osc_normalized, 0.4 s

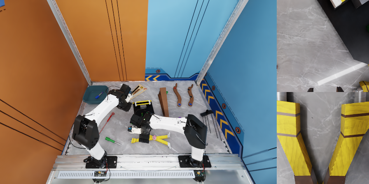R 160 20 47, 3 5 -100, 99 -14 2, 93. L 328 152 141, 24 -10 -97, -43 -91 -1, 26. Camera -129 51 876, 64 1 -76, 0 -100 -1

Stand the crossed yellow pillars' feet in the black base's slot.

[-0.009, -0.012, -0.054, -0.017, 0.005, 0.000, -0.98, 0.000, 0.000, 0.000, 0.000, 0.000, 0.000, 0.46]
